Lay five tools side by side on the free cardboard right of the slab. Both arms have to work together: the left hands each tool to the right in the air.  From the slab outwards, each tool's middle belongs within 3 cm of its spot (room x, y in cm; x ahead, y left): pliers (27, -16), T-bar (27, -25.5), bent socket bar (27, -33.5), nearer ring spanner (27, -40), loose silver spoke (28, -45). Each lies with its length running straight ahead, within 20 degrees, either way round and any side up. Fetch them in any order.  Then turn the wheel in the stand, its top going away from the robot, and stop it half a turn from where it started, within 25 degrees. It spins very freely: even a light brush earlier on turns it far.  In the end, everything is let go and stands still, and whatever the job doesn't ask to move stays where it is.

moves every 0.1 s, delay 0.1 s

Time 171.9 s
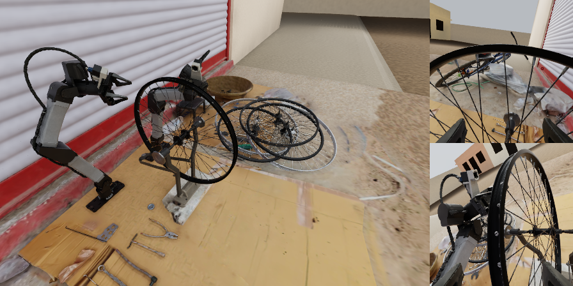C538 R412579440600508504500544410079 L473579436480483404404485523074

R492486486501503495500
R493486486501503495500
R493486486501503495500
R493486486501503495500
R493486486501503495500
R500500500500500500500
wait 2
R498497497
R497497496
R498497497
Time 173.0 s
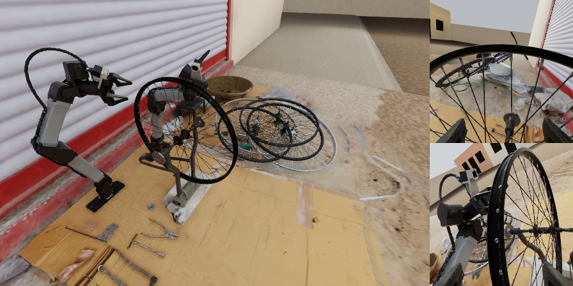C538 R413580441600509504500545411079 L473579436480483404404485523074

R498497497
R498497497
R498497497
R498497497
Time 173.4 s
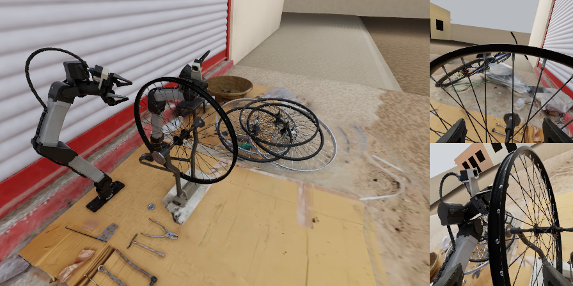C538 R413580441599509505500545410079 L473579436480483404404484523074

R498496496
R498496496
R498496496
R498496497
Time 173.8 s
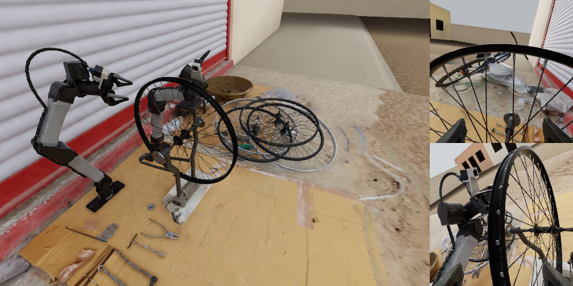C538 R413580441599509505500545410079 L473579436480483404404484523074

R498496497
R498496497
R498496496
R498496496
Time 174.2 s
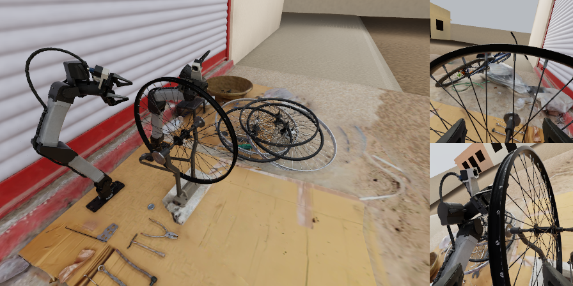C538 R413580441599509505500545410079 L473579436480483404404484523074

R498496497
R498496497
R498496497
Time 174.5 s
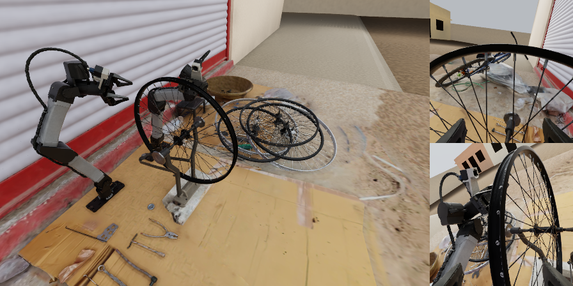C538 R413580441599509505500545410079 L473579436480483404404484523074

R498496496
done
